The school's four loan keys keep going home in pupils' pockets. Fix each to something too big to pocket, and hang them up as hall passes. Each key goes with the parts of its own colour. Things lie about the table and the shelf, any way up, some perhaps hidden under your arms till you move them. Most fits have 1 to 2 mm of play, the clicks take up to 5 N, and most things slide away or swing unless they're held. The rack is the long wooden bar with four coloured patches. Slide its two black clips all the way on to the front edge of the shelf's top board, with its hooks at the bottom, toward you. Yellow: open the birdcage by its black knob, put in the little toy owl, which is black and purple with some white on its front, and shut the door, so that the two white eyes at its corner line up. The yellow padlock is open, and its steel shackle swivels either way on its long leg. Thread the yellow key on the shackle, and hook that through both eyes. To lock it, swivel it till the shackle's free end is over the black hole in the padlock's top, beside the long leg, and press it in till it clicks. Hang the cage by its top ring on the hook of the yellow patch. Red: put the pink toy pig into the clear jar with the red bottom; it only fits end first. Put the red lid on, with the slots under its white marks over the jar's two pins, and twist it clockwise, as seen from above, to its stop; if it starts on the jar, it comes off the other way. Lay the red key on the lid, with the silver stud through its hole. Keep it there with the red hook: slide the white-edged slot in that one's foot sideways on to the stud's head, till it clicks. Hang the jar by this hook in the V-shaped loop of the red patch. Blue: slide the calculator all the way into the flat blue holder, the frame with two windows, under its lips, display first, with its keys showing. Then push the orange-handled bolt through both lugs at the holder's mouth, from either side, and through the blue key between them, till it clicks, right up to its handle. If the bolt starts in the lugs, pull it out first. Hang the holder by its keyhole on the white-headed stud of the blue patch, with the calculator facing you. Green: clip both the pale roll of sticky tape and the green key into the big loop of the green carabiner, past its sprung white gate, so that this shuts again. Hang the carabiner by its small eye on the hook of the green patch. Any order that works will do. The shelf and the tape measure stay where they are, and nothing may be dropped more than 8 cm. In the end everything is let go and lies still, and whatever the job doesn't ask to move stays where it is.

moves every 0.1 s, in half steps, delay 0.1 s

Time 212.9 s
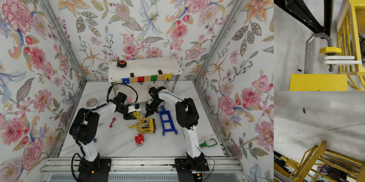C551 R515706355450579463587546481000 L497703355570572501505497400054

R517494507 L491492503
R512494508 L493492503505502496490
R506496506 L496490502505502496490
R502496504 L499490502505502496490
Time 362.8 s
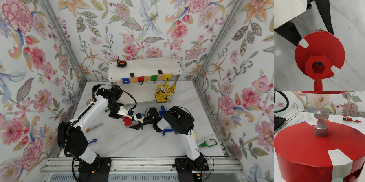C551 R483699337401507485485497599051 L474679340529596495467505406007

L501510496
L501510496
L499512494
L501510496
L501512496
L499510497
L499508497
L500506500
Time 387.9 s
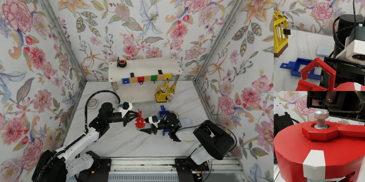C551 R503674323400500497497496600051 L502659334597516520522491403013

R497510512492506497490 L502446482522504486490
R498510511494506498490 L501448481522504486490
R498510511495506497490 L502450479522504486490
R498510511495506497490 L502454482519504486490
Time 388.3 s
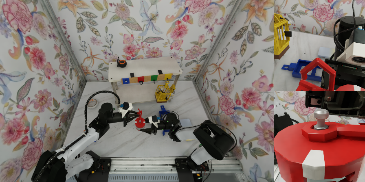C551 R503674323400500497497497600051 L502657334597514522523493403013

R499508512497506498490 L504464486515506488490
R499508512497506498490 L505474489510506492490
R501506506 L502488497505504496490
R501498496 L498498506
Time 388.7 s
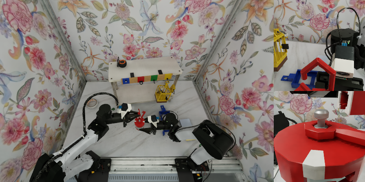C551 R502676325400502501501500600051 L503652331598507519519499402013

R500494493503494502490 L496502509
R501494491503494502490 L496504509
R500494493503494502490 L497506508
R500494493503494502490 L498506506
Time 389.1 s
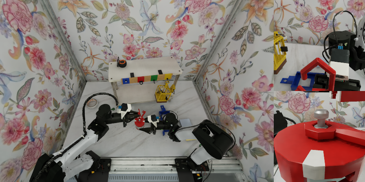C551 R503676325400502502502501600051 L503651330598506518518500402013

R498494492503494502490 L498506506
R499494494 L498506506
R499494497 L498506506
R498494499 L499504504
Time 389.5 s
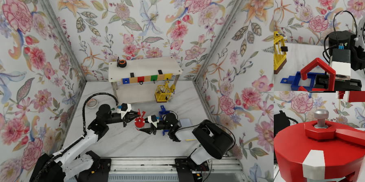C551 R503676324400502500500501600051 L503651330598506518518500402013

R499494502 L501504503
R499496502
hold
hold
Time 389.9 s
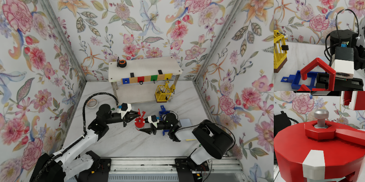C551 R503676324400501499499500600051 L503652331598507519519499402013

hold
hold
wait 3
L502498501501494496490
L501498503500488493490
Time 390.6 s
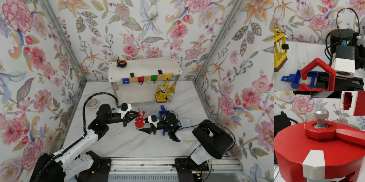C551 R502675324400501499499499600051 L503652331598507520520499402013

L501500498500486493490
L501502491498488492490
L501494491501492491490
L499496490501492491490
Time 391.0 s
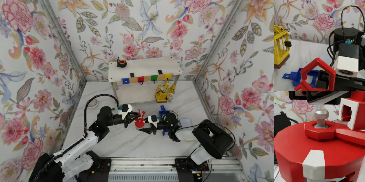C551 R502675324400501499499499600051 L503654331597507525525497403013

L502500489501494491490
L502500487500494493490
L501500488499496494490
L500500493
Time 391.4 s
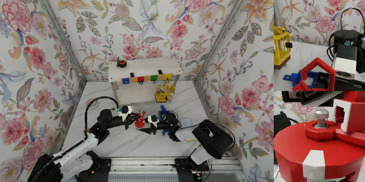C551 R502676324400501499499500600051 L504654330596504528528496404013

L499500494
L498500496
L499500494
L499500494
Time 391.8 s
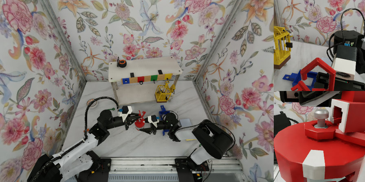C551 R502676324400501499499500600051 L504654330596504528529496404012

L499500494
L498500496
hold
hold
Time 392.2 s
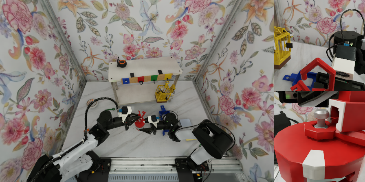C551 R502676324400501499499500600051 L504654329596503529529495404012

hold
L498502499504508505490
L496502499508516510490
L498502499508516510490
L501502498505512511490
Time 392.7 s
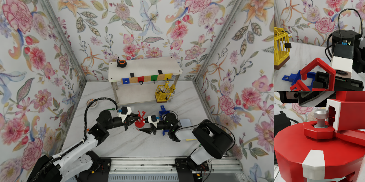C551 R502676324400501499499500600051 L503654329596503526526497404012

L504502498503508507490
L503502499501506506490
L503502502499504504490
L502502504
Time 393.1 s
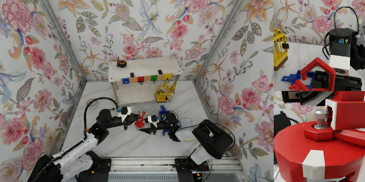C551 R502676324400501499499500600051 L503654328597504523523500403012

L502500504
hold
hold
hold
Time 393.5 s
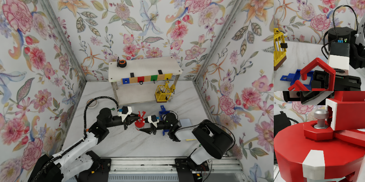C551 R502676324400501499499500600051 L503654329597506522522500402012

hold
hold
L499502502
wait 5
L501502498
L501504496
L502502494
L501502491
L501502488
L501502488
L501502488
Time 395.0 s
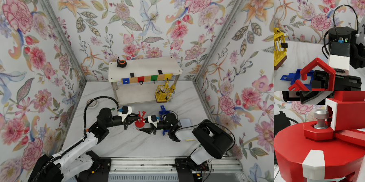C551 R502676324400501499499500600051 L503654329597506522522499402012

L501502488
L501502488
L499502490
L499502490
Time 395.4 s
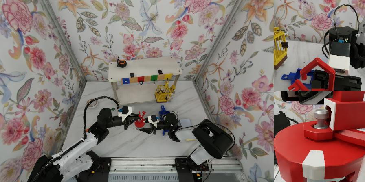C551 R502676324400501499499500600051 L504654328597507523523499403012

L499502490
L500502493
L501502496
hold
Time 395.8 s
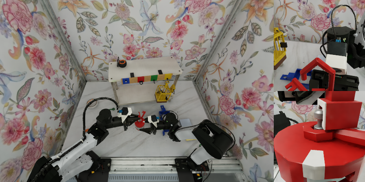C551 R502676324400501499499500600051 L503654327597506523523500403012

hold
L502502497
L502504494497498501490
L502502489
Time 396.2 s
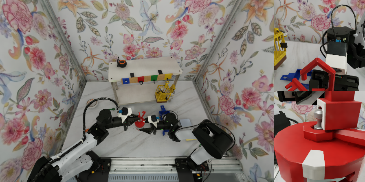C551 R502676324400501499499500600051 L503654327597506523523500403012

L504502483
L505502482
L506502480496504502490
R501502503 L508504477496506502490
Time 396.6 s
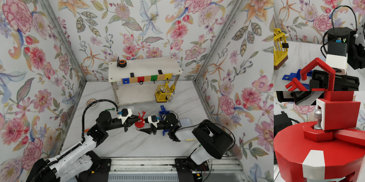C551 R502675324400501498498498600051 L503654326596506526526501403012

R499502504 L508504474496508502490
R499502504 L508504477497508501490
R499504504 L507504478497510501490
R499504504 L504504486497508501490
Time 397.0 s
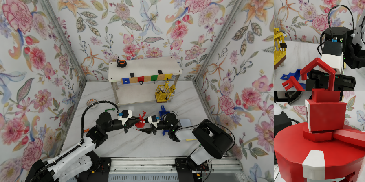C551 R502675324400501498498498600051 L504654324597506525525501403012

L504502491497506501490
L504502491497506501490
L504502491497506501490
L504502491497506501490
L504502491497506501490
L504502491497506501490
L504502491497506501490
L504502491497506501490
L504502491497506501490
L504502491497506501490
L503502488
L504502486499504502490
L505500482
L506498477
R499502504 L506498480
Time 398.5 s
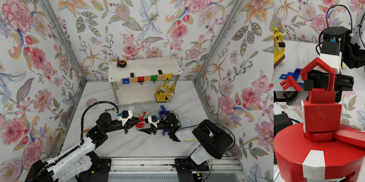C551 R502675323400501497497498600051 L504654323597506525525501403012

R500502507 L507498483
R501502510498506499490 L506498484
R501502510498506499490 L506498484
R501502510498506499490 L506498484500506500490
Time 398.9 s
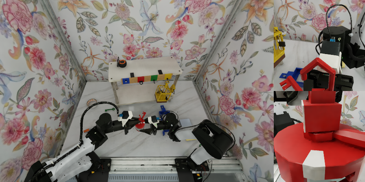C551 R502675323400501496496498600051 L504654323596507526526500404012

R501502510498506499490 L506500484500506500490
R501502510498508499490 L507498486500506500490
R501502510498508499490 L506498484500506500490
R501502510498508499490 L504500491
R502502511498508499490 L502502497501504498490
R502502511498508499490 L502506501
R502502511498508499490 L498508506500502500490
R501502510498506499490 L498506506
R501500510500506500490 L498502503
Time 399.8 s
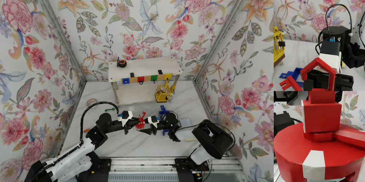C551 R502676323400501496496499600051 L504654323596507526526500403012

R500498507
R501496506
R501496503 L500504500
R501496503 L500504500
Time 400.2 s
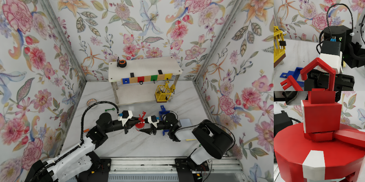C551 R502676323400501497497500600051 L504655324596507526526500403012

R501496503 L500504500
R501496503 L501504498
L501504498
L500504500
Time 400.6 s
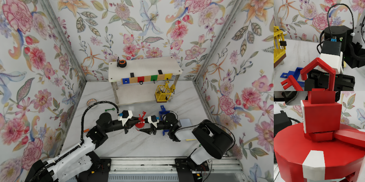C551 R502676324400502498498500600051 L504655324596507526526500404012

L499502502500504500490
L498500506
L499500509
L497500508
R499496497 L498498506
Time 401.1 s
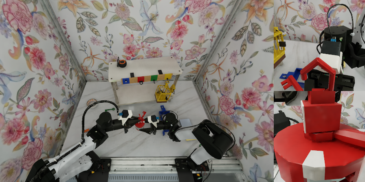C551 R502676324400502500500500600051 L504655325597506525525500403012

R501496496 L498498506499498502524
R501496496 L498498506499498502524
R501496496 L498498506502496501519
R501496488502494501490 L496494517503490499500
